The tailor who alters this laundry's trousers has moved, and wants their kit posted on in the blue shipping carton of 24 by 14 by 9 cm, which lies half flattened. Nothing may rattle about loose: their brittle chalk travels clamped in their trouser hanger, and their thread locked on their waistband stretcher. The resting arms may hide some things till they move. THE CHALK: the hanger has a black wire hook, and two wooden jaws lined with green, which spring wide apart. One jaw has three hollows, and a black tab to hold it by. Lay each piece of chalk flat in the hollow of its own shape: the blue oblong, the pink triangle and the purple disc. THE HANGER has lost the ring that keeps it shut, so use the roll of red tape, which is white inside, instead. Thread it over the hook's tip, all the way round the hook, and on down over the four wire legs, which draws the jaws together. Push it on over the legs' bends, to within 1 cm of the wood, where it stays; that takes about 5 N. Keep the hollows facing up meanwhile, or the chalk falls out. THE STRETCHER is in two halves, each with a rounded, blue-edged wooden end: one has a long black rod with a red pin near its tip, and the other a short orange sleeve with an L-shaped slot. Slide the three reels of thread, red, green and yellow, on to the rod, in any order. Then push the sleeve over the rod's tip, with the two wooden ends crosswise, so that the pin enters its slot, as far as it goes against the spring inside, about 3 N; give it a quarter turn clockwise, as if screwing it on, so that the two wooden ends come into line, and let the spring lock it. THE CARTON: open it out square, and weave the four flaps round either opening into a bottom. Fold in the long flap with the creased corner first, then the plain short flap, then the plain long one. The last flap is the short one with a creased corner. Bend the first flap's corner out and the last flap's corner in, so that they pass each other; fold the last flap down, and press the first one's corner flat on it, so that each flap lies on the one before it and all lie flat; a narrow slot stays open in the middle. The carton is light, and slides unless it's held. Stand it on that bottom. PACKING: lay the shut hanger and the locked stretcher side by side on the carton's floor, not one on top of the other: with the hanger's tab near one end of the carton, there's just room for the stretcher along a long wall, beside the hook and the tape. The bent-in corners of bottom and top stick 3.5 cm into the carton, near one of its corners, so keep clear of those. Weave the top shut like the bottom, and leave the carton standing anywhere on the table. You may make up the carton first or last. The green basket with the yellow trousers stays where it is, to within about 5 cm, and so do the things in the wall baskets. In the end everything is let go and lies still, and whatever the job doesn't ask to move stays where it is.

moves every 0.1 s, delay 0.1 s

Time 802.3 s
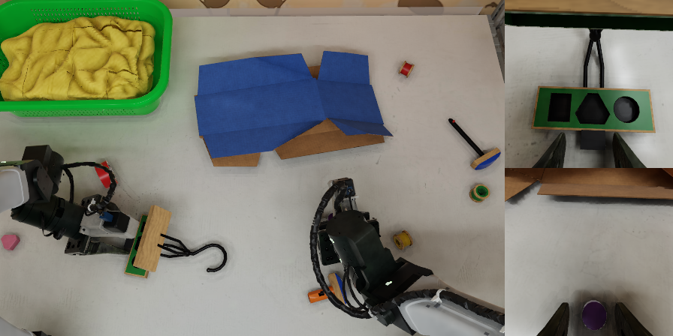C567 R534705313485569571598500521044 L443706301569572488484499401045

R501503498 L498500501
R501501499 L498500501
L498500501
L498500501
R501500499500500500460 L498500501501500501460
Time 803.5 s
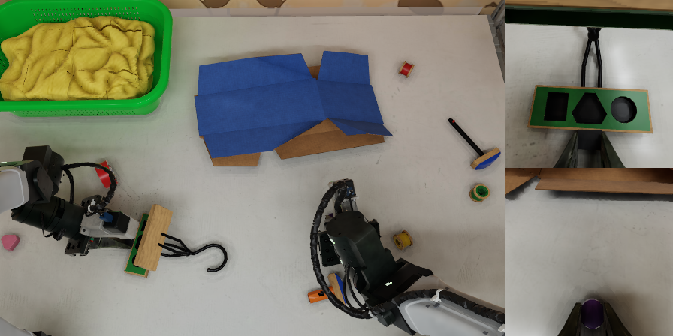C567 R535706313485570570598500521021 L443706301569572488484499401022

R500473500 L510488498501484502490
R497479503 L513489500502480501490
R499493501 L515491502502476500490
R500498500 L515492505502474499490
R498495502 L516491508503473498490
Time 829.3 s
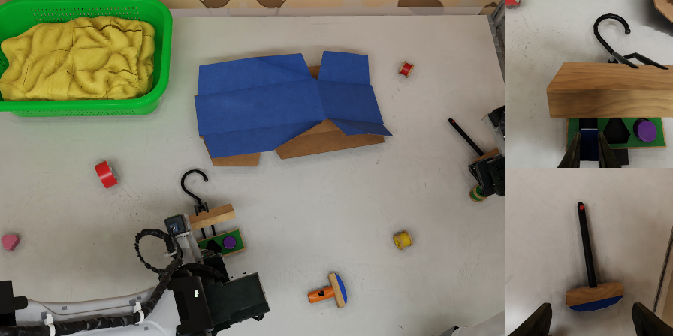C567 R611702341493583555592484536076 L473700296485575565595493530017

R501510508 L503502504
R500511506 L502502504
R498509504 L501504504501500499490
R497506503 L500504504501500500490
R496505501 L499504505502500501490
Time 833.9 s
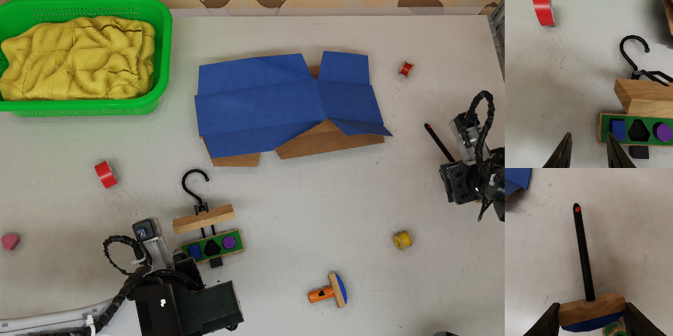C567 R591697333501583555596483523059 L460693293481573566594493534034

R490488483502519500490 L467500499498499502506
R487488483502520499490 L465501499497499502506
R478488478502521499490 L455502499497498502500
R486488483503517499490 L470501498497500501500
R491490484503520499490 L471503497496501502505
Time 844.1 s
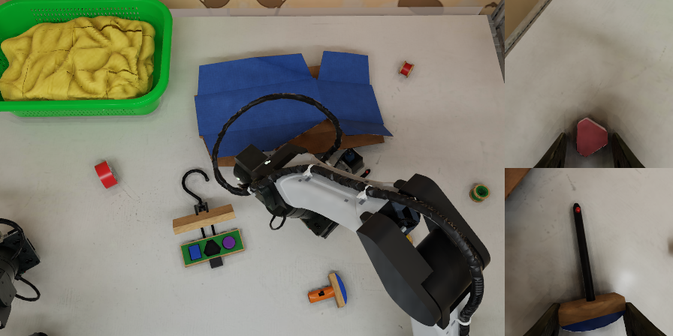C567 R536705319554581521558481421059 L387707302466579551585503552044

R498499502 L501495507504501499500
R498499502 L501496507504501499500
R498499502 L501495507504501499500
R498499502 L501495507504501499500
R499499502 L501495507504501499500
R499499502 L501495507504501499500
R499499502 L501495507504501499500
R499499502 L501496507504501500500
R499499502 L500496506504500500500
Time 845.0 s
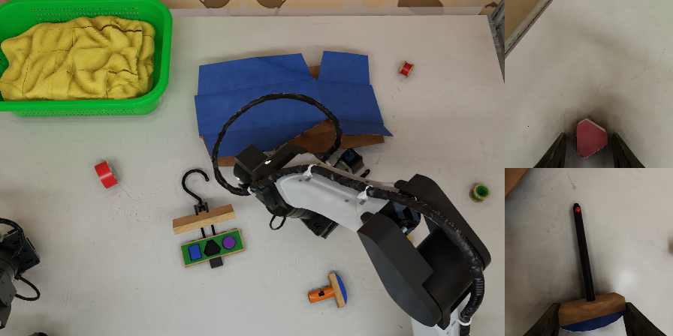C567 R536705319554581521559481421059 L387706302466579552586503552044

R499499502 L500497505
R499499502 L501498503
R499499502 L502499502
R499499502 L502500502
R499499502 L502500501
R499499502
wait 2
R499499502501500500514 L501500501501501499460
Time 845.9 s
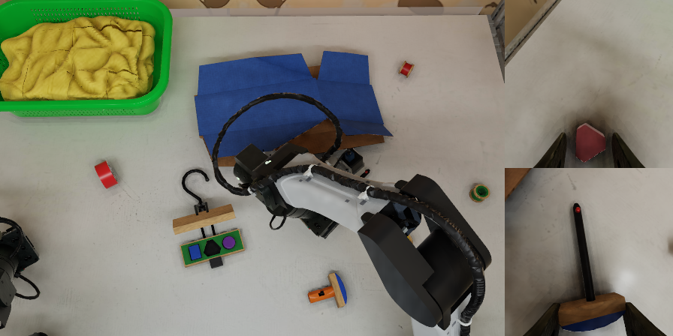C567 R536705319554581521559482421059 L387706303466577553585502552044

R499500502501500500514 L501500501501501499460
R499499502500500500513 L501499501501501500476
L501500501500500500476
L500500501500500500476
hold
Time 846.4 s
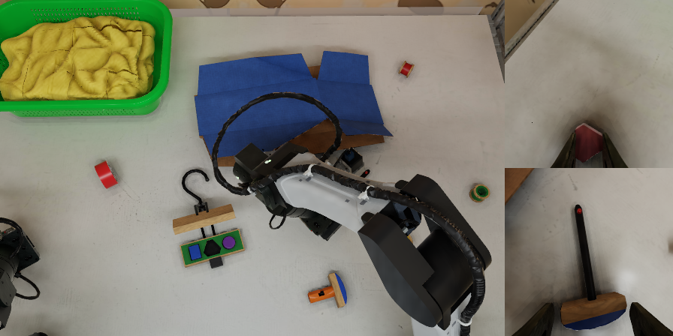C567 R536705319554582521559482421072 L387706303466577554585501552025

R492488497 L505483497500502500490
R484475493 L510467493500503500490
R490469496503498498488 L521463486499506500490
R500469496505495496488 L530470481498509499490
R512472499507494494493 L537487471493509497490
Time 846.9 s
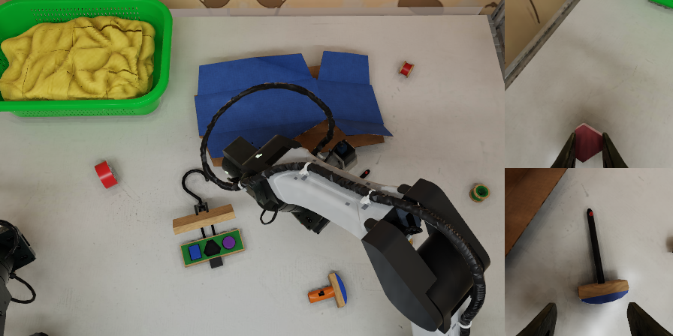C567 R531698320552582525560486422064 L390695303467573560588500548025

R519478505509493492486 L540496467490509496490
R522485508510491490486 L540495469490508497490
R523491511511490490493 L537492471491507498490
R520496516513489491500 L534492472493505499490
R519499520515488492500 L531491474494503500490
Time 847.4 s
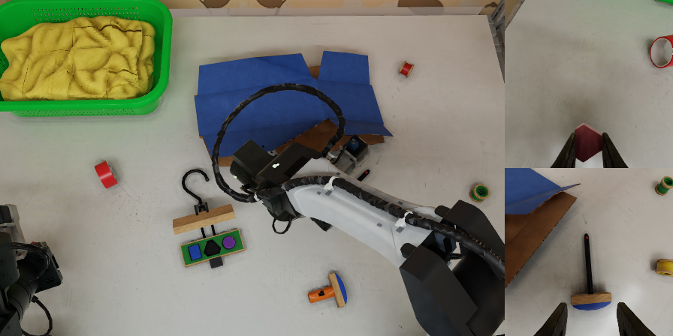C567 R537690321553575539568491427047 L411691295484577562596498527025

R518501522516488493500 L529491476495501500490
R516506523517488493500 L527489480496499501490
R514509525518489493500 L525489484497497502490
R512511526518489494500 L523490487498496502490
R507506522515492496500 L524490492500496502490
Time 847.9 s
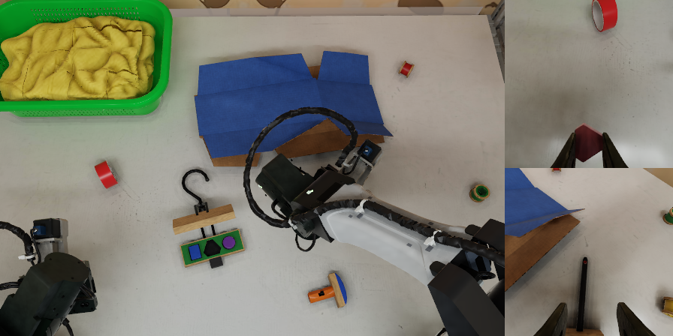C567 R545693325552566554576493435047 L429690287497581558599497510025

R500498519512495498500 L526489496502497501490
R495492516510498500500 L528489499503498501490
R497493511507499500500 L532490502503500500490
R500495507506500500500 L536490506503502499490
R500496506505500500500 L538490508504504498490
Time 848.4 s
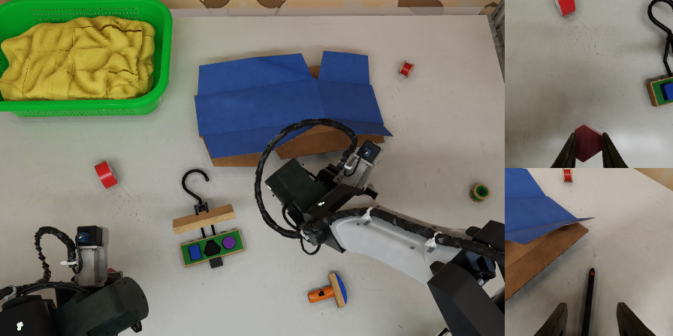C567 R546695328550561562580496440047 L443690284499583555600498504025

R501496505505501499500 L541491509504505498490
R502498504504501499500 L544492510504507498490
R502498504504501499500 L544493511503507499490
R502498504504501499500 L545495512503508499490
R502498504504501499500 L547495512502510498490
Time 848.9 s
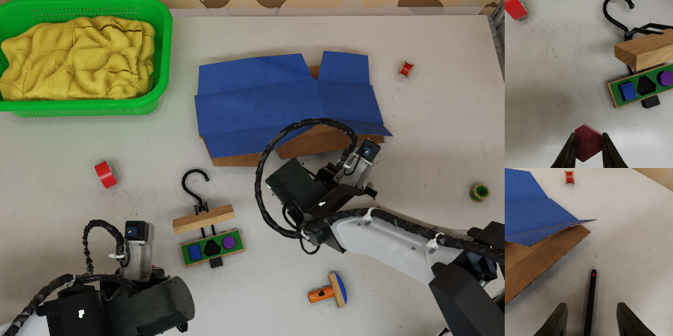C567 R545694329549560563580497440047 L461691287505583555600498495025

R502498504504501499500 L547497511501511499490
R502498504504501499500 L545500511501511499490
R502498504504501499500 L540502511501510499490
R502499503504501499500 L533503511501509500490
R502500501 L528501510500507500490
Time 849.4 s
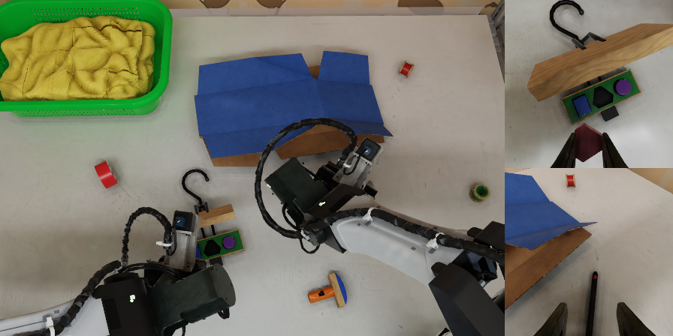C567 R545693330550558564580498440047 L476694291512583554599496485025

R502502500 L522498508501506500490
R501502499 L514500508501504500490
R501502499 L508503507501503501490
R501503499 L504506507
R501503499 L503507507
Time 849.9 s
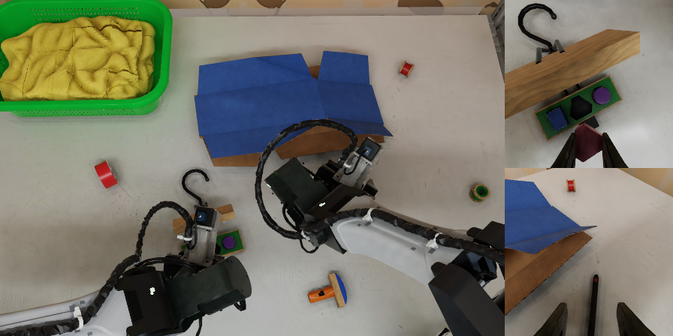C567 R546693330550557565580499440047 L482695293516583554598494481025

R501503499 L501508506
R501503498 L500510505500501503490
R501503498 L499511505500501503490
R501503498 L497509503500501504490
R501503499 L495507501500501504490
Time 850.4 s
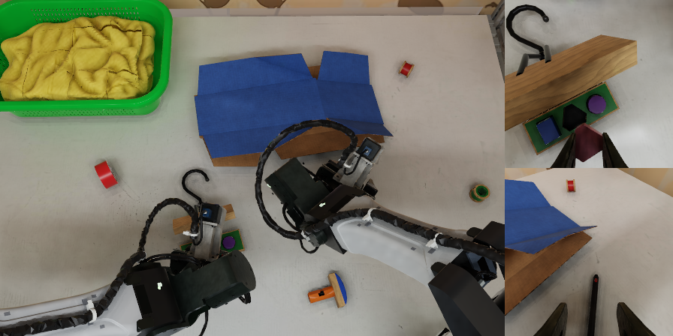C567 R546693330550557565580499440047 L484697295517582554598492481025

R501503499 L494505500500502504490
R501503499 L494506500500502505490
R501503499 L494505500499501505490
R501503498 L494504500499501505490
R501502499 L494505500499501505490
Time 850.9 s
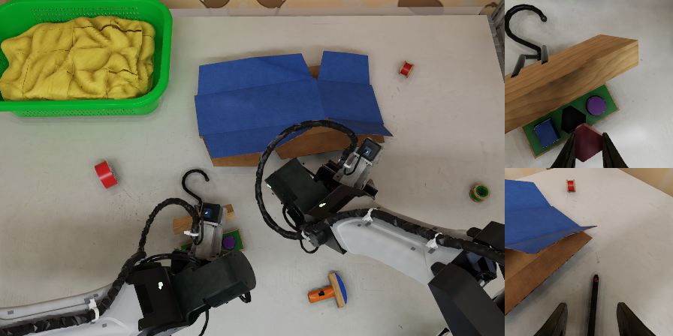C567 R546693330550557565580499440047 L484698295517582554598492480025

R500502499 L494504500500501505490
L494504500500501505490
L494504500500501505490
L494504500500501505490
L494504500500501504490
L494504500500501504490
L494503500500500504490
L494503500500500503490
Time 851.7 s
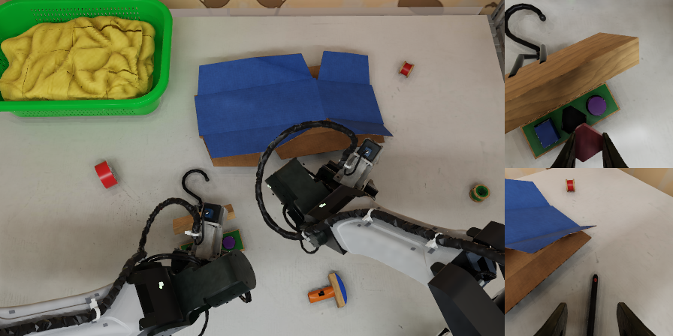C567 R546693330550557565580499440047 L484698295517582554598493479025

L494503500500500503490
L494503500500500503490
L494503500500500503490
L494503500500500503490
L494503500500499503490
L495503500
L495502500
L496502500
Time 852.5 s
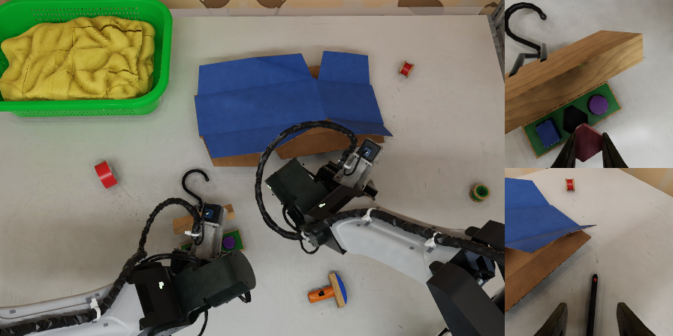C567 R546694330550557565580499440047 L484698295517583554598494479025

L496501500
L496501501
L497501501
L496504505500500502490
L495506509
L495506509500501501490
L499506507
L502505505500503499490
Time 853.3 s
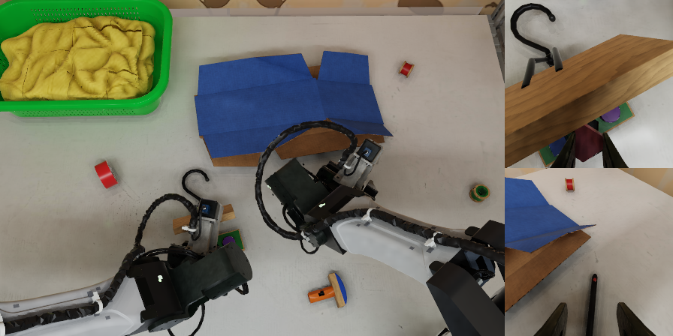C567 R546694330550557565580498439047 L481700297514583554598497480025

L503504504500503499490
L503505504
L503505504502502499490
L503504505503501500490
L502503505505501500490
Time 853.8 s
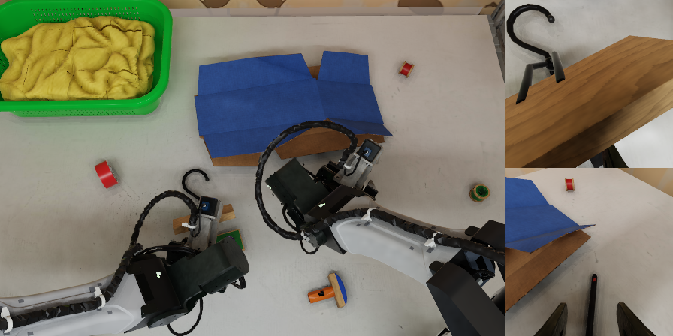C567 R546694330550557565580498439047 L481702299514583554598497478025

L502501505505500500490
L501499505504500500490
L501498504503500500490
L501498503
L501498503
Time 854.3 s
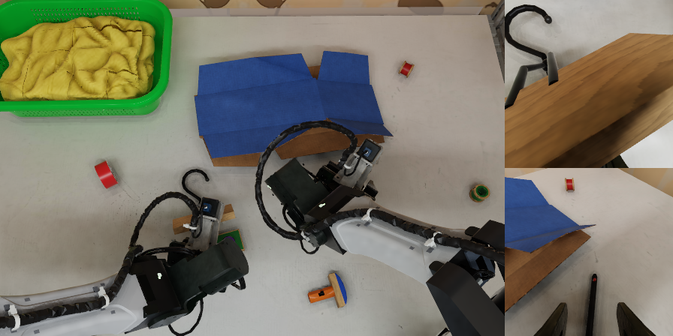C567 R546694330550557565580498439047 L481703300515582555597498477025

L501498503
L501498503
L500498503
L501498503
L501498503
L501498503
L501498503
L501498503
L501499502
L500499502
hold
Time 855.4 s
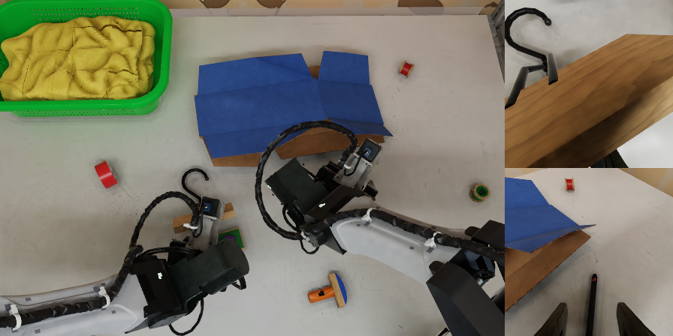C567 R546694330550557565580498439047 L481703300515581556597498477025

hold
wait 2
L500500500500499500514
L500500499500499500509
L500500500500499500508
hold
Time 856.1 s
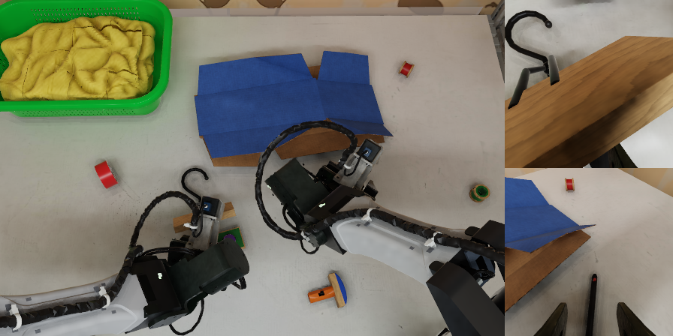C567 R546694330550557565580498439047 L481703301515581557597499477035

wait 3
R489496491500495501500 L499490493
R477493482500490501500 L497480488
R470490475500487501500 L495472484
R468489471500485501500 L490464483499501500500
R470490469500485501500 L485460483498502501500
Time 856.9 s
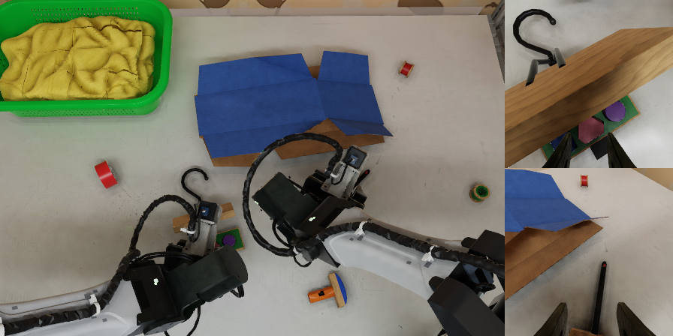C567 R538692325543557570585499448047 L480699297514581557597499476034

R473493470499486500500 L480462483497502502500
R473495470499486500500 L474465482495504504508
R474496471500487500500 L469468480493506505508
R473496470500486500500 L466469478492508507500
R484497478500491500500 L475478482492507505500
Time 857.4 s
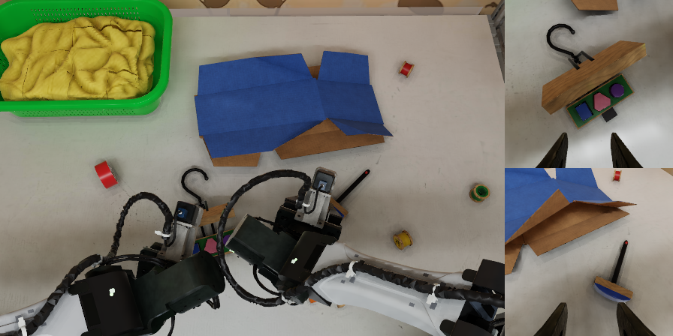C567 R524690315528558577594499467047 L472686292515582555596500473041

R484498479500491500500 L473479484491508507507
R482498478500490500500 L469479484489510508507
R474498472500486500500 L465473483489512508500
R481498479500490501500 L475477484491510505500
R481500480501490501500 L473480485490512506509
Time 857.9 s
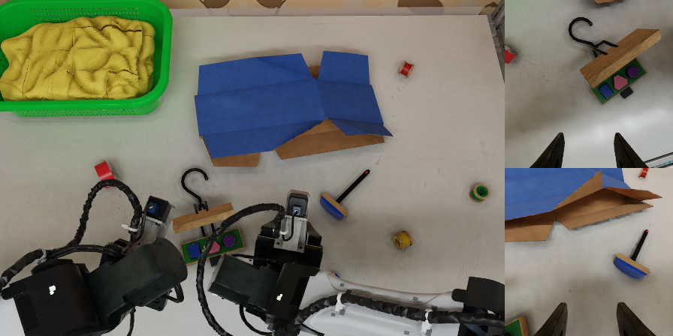C567 R513690304514558580599498485047 L460675289513587548594505466048

R477502478501489501500 L469482486487514508509
R471503474500486501500 L465478489487515508505
R467506472500485501500 L467478491487517507509
R466508473500485501500 L469483492486520508509
R465508474500485501500 L472487493485520508505
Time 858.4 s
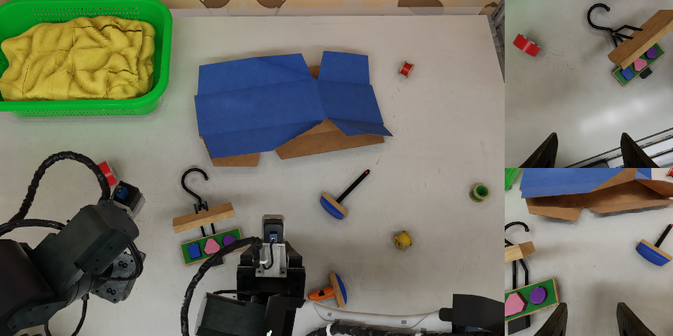C567 R503692295500558582600498501047 L447669290507593536590510458064

R462509473500484501500 L476492499485521507500
R460509473500484502500 L480495504485522507500
R460509473500484503500 L483497507486521506500
R463511483500486503500 L487501514487522505500
R466513493499488504500 L488504521487522504500
